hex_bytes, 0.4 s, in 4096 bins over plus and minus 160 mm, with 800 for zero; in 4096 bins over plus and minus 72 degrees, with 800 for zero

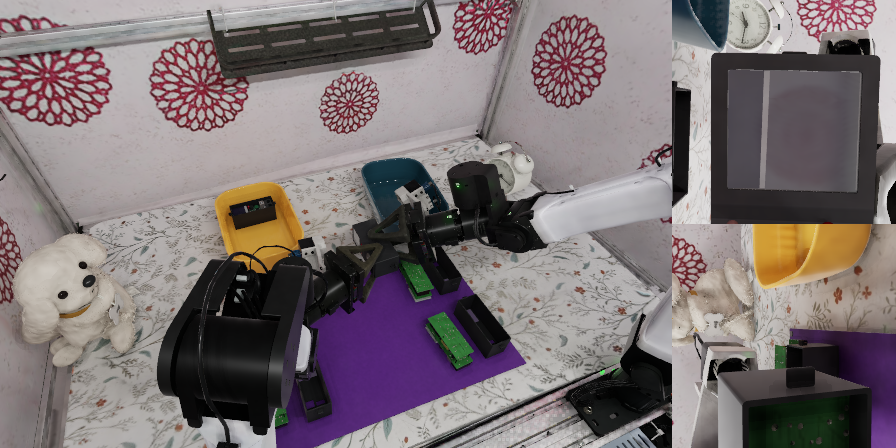R 77 510 482, -93 37 7, 38 92 13, 49. L 67 512 446, 76 2 65, 0 -100 2, 41. Camera 651, 0 69 72, 100 0 0

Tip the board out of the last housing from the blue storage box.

7EF7E58048157F27FD41A7FE7FE8007FE800805FFF
